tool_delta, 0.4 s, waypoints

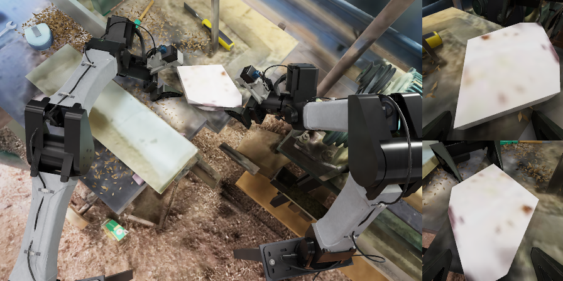R 130 698 388, -75 53 40, 47 -2 88, 92. L -28 715 447, 87 48 5, 4 5 -100, 91. Camera 729, 8 93 35, 100 -9 0

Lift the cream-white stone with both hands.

R491498508500497504501 L504499497501498499501
